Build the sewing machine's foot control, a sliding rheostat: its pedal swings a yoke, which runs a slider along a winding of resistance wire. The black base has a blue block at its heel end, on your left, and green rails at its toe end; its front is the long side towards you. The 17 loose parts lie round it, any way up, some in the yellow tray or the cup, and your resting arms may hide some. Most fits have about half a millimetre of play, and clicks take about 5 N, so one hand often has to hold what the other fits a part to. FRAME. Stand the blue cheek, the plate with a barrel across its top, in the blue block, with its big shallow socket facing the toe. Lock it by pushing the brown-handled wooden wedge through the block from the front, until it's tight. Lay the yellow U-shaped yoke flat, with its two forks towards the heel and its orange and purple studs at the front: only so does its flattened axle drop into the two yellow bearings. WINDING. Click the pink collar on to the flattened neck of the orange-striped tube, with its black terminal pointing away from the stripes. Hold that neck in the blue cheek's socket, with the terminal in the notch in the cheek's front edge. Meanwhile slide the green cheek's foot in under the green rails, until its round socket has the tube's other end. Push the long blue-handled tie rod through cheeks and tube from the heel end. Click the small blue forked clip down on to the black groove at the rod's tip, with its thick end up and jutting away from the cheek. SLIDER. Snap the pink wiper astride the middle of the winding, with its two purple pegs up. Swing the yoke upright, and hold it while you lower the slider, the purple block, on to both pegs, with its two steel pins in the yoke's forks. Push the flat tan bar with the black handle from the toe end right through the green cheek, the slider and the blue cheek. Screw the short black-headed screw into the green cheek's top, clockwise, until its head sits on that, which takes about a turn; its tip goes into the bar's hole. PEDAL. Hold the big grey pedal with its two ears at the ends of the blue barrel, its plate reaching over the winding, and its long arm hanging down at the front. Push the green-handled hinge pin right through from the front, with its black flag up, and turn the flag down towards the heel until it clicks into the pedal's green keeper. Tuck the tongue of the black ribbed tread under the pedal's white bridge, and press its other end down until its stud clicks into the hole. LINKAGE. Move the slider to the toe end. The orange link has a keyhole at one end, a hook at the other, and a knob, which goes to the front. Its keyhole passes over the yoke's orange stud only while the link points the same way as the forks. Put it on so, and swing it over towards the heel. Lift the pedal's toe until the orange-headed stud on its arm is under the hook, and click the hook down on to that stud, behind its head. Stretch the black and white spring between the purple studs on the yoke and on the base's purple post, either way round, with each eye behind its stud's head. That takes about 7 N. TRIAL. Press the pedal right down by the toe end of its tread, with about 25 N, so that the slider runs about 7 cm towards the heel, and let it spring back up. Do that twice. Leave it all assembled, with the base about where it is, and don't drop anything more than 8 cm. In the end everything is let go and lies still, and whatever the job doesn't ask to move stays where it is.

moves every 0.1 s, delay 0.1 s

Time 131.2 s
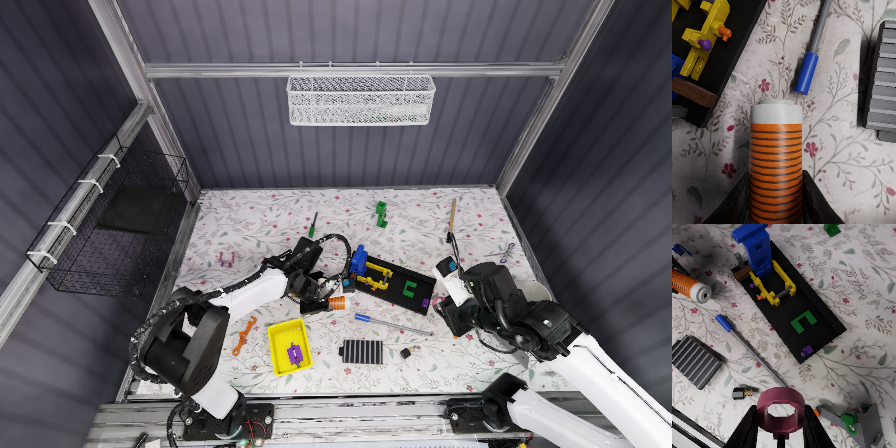C551 R561673326469579552586500551034 L497704341546588510506509401037

L507484492482480496490
L508487492481480497490
L509488492480480497490
L509489492480480497490
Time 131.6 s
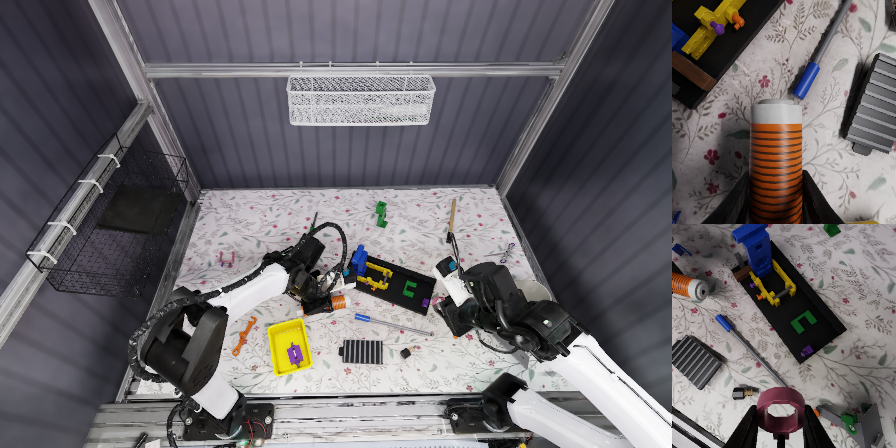C551 R561673326469579552586500551034 L497702339544590505526492404037

L508490492480479498490
R493500498502493495490 L508490491480479498490
R487499497504487490490 L509489491480479499490
R480498496505481486490 L508489491480479499490
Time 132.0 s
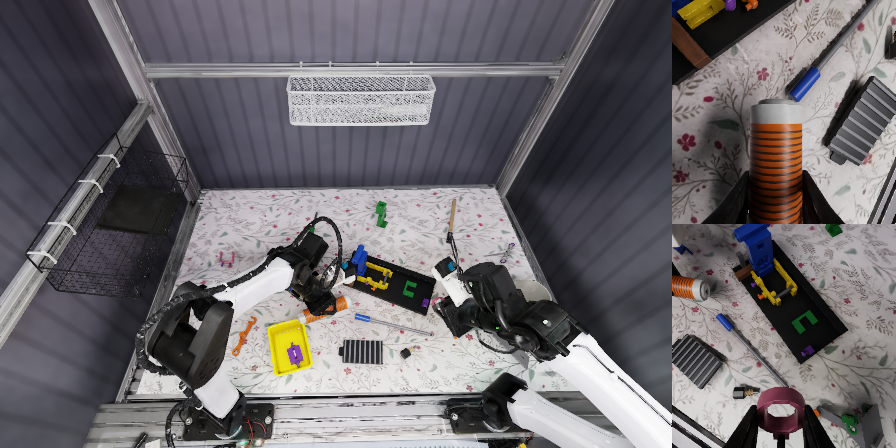C551 R560673326469580551584499554034 L498702337543590497546476414037

R479496497506479485490 L508489491480479499490
R479495498506479486490 L508489491480479500490
R480495497507479486490 L508490491480479501490
R480495496507479486490 L508490491481479501490
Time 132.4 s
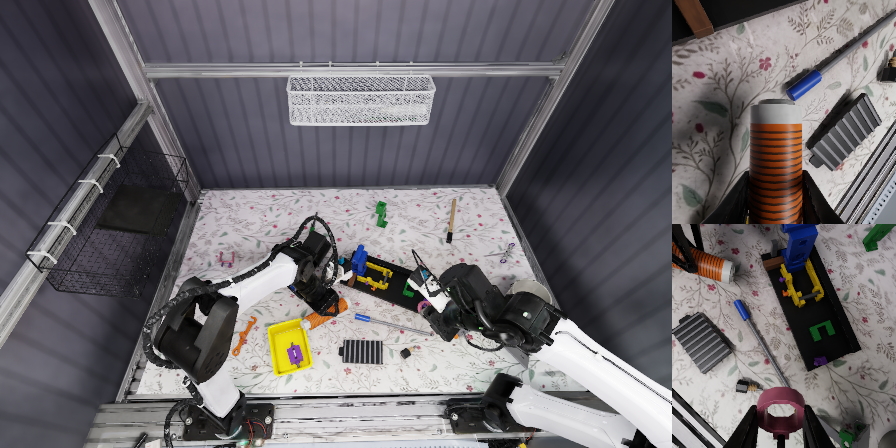C551 R552674324469583546569486571034 L498702335541591490563464432037

R480494496507479486490 L508490490481478502490
R481495497507479486490 L507490489480478503490
R481496497506479486490 L507489490480478503490
R481497496506478486490 L507489490480478503490
